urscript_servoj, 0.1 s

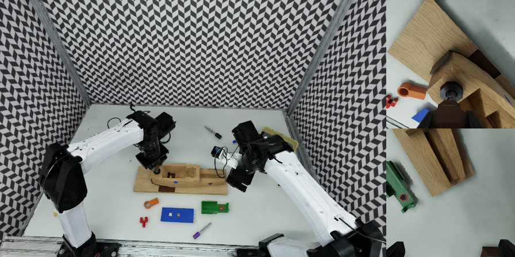R joints 23 73 69 -69 0 -41, 238 -201 176, 24 10 -97, 88 -44 17, 91. L joints -36 106 92 -76 0 -82, 280 102 126, -1 1 -100, 71 -70 -1, 31. Camera -110 -51 817, 65 2 -76, 4 -100 1
servoj([0.4044, 1.2738, 1.1957, -1.2113, 0.0001, -0.7202]) # right
rq_move(9) # right
servoj([-0.6302, 1.8501, 1.6052, -1.3294, -0.0049, -1.4272]) # left
rq_move(172) # left

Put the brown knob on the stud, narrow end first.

rq_move(8) # right
servoj([-0.6273, 1.8567, 1.5647, -1.2761, -0.0048, -1.4297]) # left
rq_move(255) # left
